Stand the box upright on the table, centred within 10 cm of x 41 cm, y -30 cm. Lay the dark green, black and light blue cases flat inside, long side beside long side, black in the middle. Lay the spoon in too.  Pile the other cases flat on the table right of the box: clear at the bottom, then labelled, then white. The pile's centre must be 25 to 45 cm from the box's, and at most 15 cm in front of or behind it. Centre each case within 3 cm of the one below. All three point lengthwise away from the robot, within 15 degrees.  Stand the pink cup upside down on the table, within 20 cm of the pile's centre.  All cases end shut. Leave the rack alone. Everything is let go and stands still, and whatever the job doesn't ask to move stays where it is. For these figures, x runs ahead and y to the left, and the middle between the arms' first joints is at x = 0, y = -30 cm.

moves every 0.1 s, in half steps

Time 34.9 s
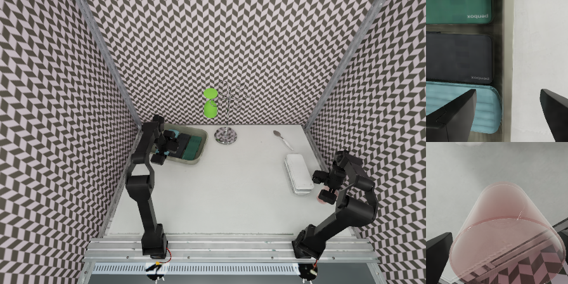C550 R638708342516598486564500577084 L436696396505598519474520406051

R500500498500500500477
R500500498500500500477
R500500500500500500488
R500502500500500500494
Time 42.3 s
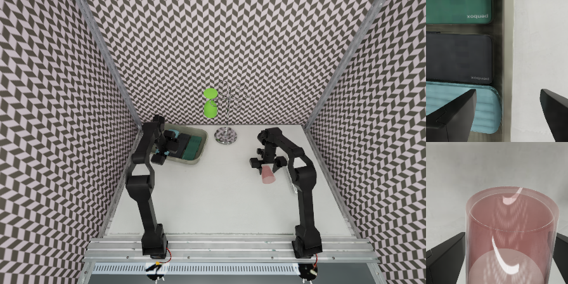C550 R571715375502594466600500507061 L436696396505598519474520405051

R500480500510500500490
R500476500512500502490
R500476500512500502490
R500484500508500501490
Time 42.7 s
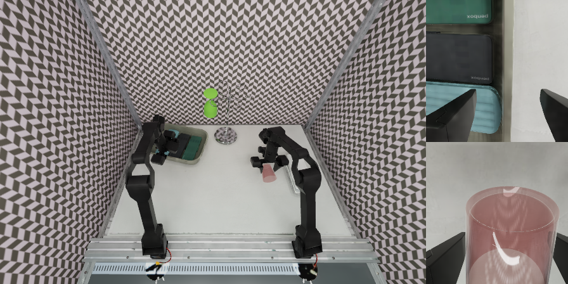C550 R571711375501596474600501507060 L436696396505598519474520405051

R498494500
hold
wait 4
R500496510518498499490 L502504500
R497492521536496500490 L502512502
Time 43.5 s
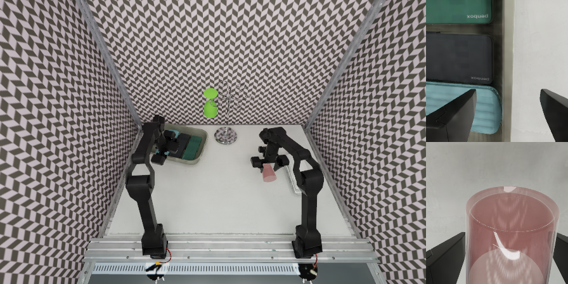C550 R571710375502598481600500508060 L436697396505598519474520405051

R497488529551496502490 L501524504
R497488529553498501490 L501530506500498498500
R498492525553498501490 L503538504
R498492523555498503490 L503538506
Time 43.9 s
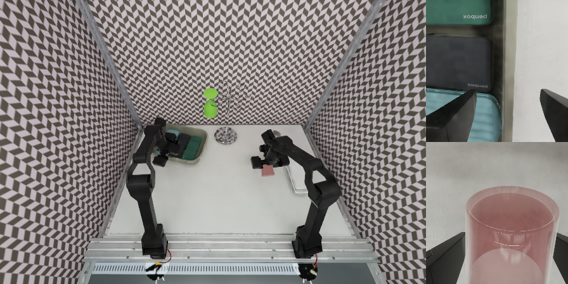C550 R570708381501598518600497509060 L436702397505598519475520405051

R499494518555498503490 L501536506
R500496514557500503490 L501534506
R500498510558500505490 L501532506
R503500508558500505490 L501530506
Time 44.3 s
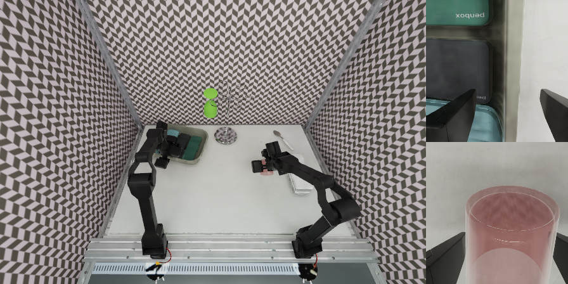C550 R570707383499584555600496508060 L436709398505598519475520405051

R503502504560500504490 L501524504
R504504499560502506490 L500518502
R505504495562504508490 L500508502
R507504493562504508490
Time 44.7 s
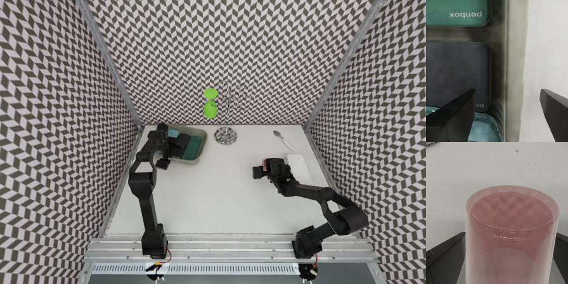C550 R571708383497553584600498505060 L436712399505598519475520405051

R508508487560504506490
R508508485558504507490
R504506489533502505490
R503500495511500502490
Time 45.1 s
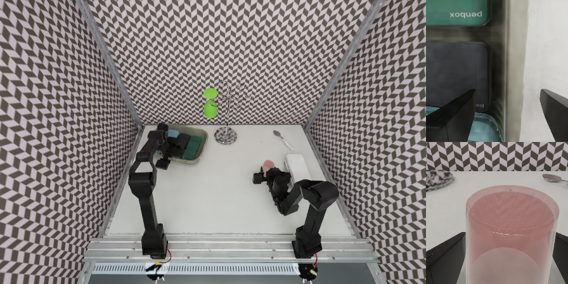C550 R572709382497524597600500503060 L436712399505598519475520405051

R502504500498500500522 L500500500500500500460
R500502500500500500522 L500500500500500500460
R498500500500500500515 L502500500500500500464
L500500500500500500485
